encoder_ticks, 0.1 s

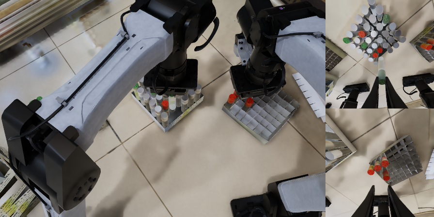R joints 3 87 67 -70 0 4, 258 -214 124, 0 -1 -100, 0 -100 1, 29. L joints -44 114 111 -87 0 -31, 270 -33 172, 0 0 -100, -23 -97 -1, 15. Camera 6 0 705, 40 -1 -92, -15 -99 -5
2088,3042,2815,1249,2052,2089,29,1542,3350,3309,1064,2046,1691,15

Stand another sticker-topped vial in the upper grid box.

2170,3059,2840,1254,2048,2216,29,1562,3304,3329,1009,2042,1711,10
